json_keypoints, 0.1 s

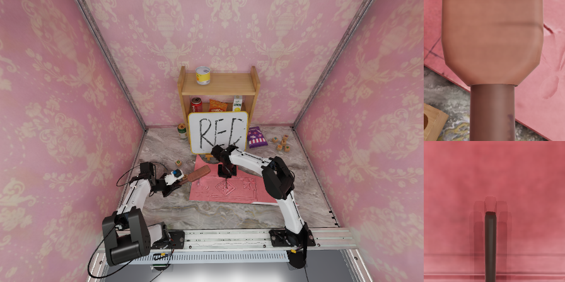R 310 -16 36, -2 -1 -100, -8 -100 1, 4. L 242 246 101, 31 -64 -70, -91 -42 -1, 24. Camera -92 69 894, 62 0 -79, -1 -100 -1
{"right": {"points": [311.6, -14.3, 156.2, 310.6, -4.0, 36.1, 308.7, -27.6, 36.4]}, "left": {"points": [204.4, 323.0, 185.6, 221.6, 236.7, 101.2, 261.4, 255.2, 101.8]}}

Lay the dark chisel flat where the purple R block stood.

{"right": {"points": [311.6, -14.4, 156.2, 311.8, 11.1, 35.9, 307.5, -42.7, 36.6]}, "left": {"points": [204.4, 323.2, 185.4, 232.5, 241.7, 101.4, 250.6, 250.1, 101.6]}}
